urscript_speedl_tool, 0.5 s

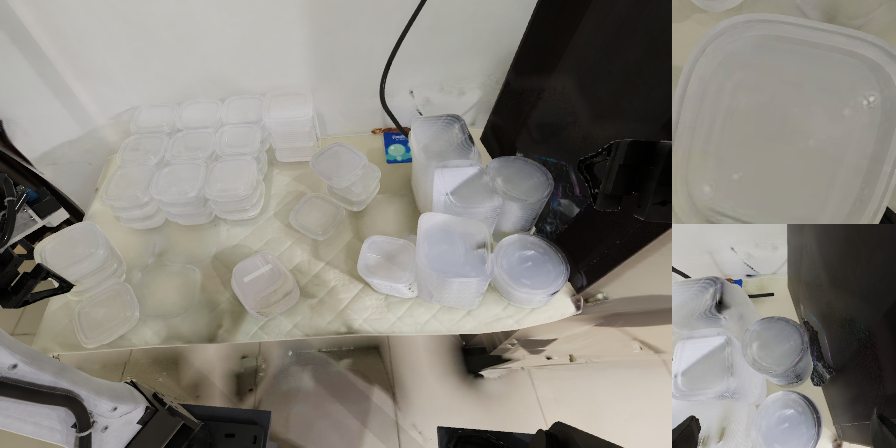R 306 270 254, 4 58 82, 100 2 -6, 92. L -463 474 248, 20 94 27, 80 0 -60, 92. Camera 568, -2 82 57, 100 2 0

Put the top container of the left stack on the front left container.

speedl(in_tool([0.000, 0.000, 0.000, 0.00, 0.00, 0.00]), a=5) # right
rq_move(0) # right
speedl(in_tool([0.000, 0.001, 0.000, 0.00, 0.00, 0.00]), a=5) # left
rq_move(0) # left
